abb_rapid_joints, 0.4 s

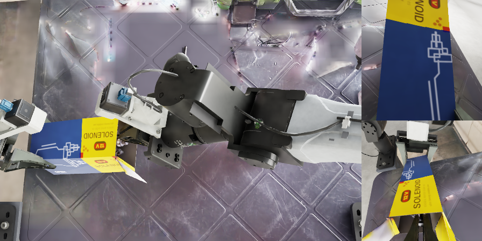R joints 69 103 63 1 -15 -1, 133 84 126, 2 80 -61, 98 -14 -15, 7. L joints -10 87 27 -41 62 86, 124 218 56, -24 -85 -47, -96 14 25, 56. Camera 1 -3 710, 25 1 -97, -1 -100 -1
T_ROB_R: MoveAbsJ [69.4,102.7,63.2,0.6,-14.8,-0.9], vmax, fine, tool0;
T_ROB_R: g_MoveTo 7.3;
T_ROB_L: MoveAbsJ [-9.7,87.4,27.3,-41.4,61.5,86.5], vmax, fine, tool0;
T_ROB_L: g_MoveTo 55.7;

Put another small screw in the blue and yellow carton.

T_ROB_R: MoveAbsJ [70.1,107.1,65.4,2.0,-15.4,-1.7], vmax, fine, tool0;
T_ROB_R: g_MoveTo 0.0;
T_ROB_L: g_MoveTo 52.2;
